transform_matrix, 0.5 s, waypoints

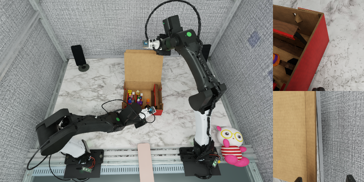R 491 -99 317, 64 28 -71, 75 -4 66, 46. L 198 -32 80, 41 -65 -64, -91 -34 -24, 0. Camera -144 30 856, 55 -1 -84, -2 -100 0
right matrix: -0.157 0.748 0.645 0.491 0.958 -0.043 0.283 -0.099 0.239 0.662 -0.710 0.317; gripper: 0.046
left matrix: 0.067 -0.909 0.411 0.198 -0.679 -0.343 -0.649 -0.032 0.731 -0.235 -0.640 0.080; gripper: 0.000

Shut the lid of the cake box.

right matrix: -0.173 0.752 0.636 0.510 0.955 -0.031 0.296 -0.086 0.242 0.659 -0.712 0.294
left matrix: 0.066 -0.908 0.414 0.198 -0.681 -0.344 -0.646 -0.031 0.729 -0.240 -0.641 0.080
